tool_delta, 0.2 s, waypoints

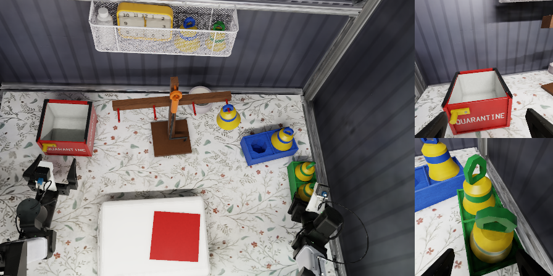R 458 1121 332, 19 53 82, 97 2 -23, 73. L -314 1046 396, 8 0 100, 99 7 -8, 92. Camera 1205, 11 90 43, 99 -12 0

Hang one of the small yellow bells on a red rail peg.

R522508523496506499499 L500500500
